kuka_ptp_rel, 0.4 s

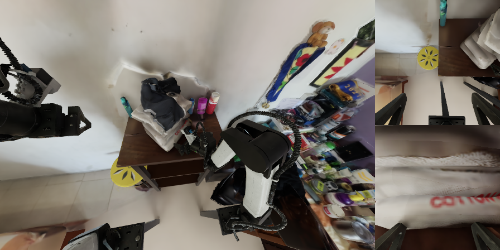R joints 22 119 31 70 -22 -5, 376 -27 31, 67 68 -30, 71 -71 -3, 94. L joints 12 76 99 -83 5 10, 277 292 317, 51 1 -86, 1 -100 -1, 94. Camera 53 12 575, 60 -14 -79, -14 -99 6

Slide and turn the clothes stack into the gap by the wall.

R: PTP_REL {A1 8.87, A2 1.86, A3 4.49, A4 -2.14, A5 18.22, A6 5.12}
R: GRIP(94.0)
